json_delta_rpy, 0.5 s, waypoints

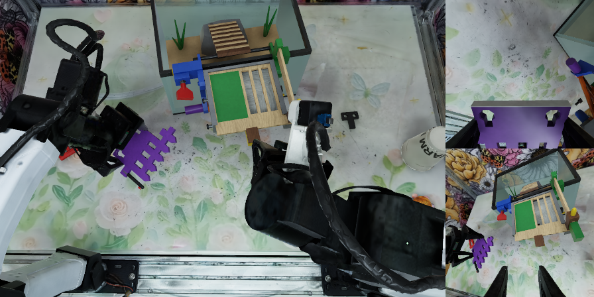R 184 -57 342, 79 28 -55, 9 -93 -35, 33. L 254 205 170, 18 -31 -93, 75 -57 34, 86. Camera -1 3 844, 34 2 -94, 1 -100 -2

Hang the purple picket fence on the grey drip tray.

{"right": {"position": {"x": 13.3, "y": 34.8, "z": -35.8}, "rotation": {"roll": 23.0, "pitch": -4.7, "yaw": -8.7}, "grip": 0.36}, "left": {"position": {"x": 11.9, "y": -99.8, "z": 51.3}, "rotation": {"roll": -15.1, "pitch": 11.9, "yaw": 10.4}, "grip": 0.48}}
